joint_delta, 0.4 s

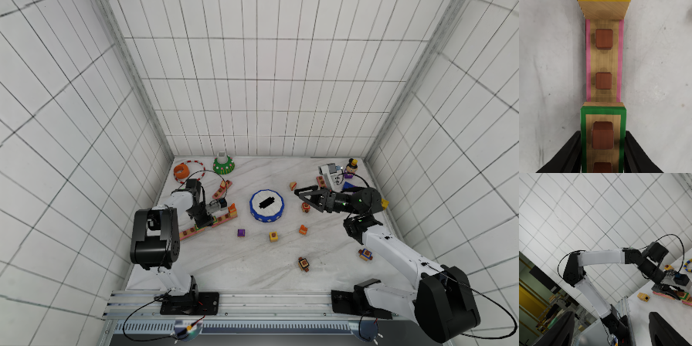R joints 24 68 39 51 -64 65, 243 -68 355, 11 98 16, 71 4 -71, 62. L joints 3 98 58 -43 13 64, 312 281 43, 12 -23 -97, -88 -47 0, 31. Camera -129 61 893, 65 0 -76, 0 -100 0

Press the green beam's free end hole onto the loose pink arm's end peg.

R500500500500500500501 L499506492514500503469
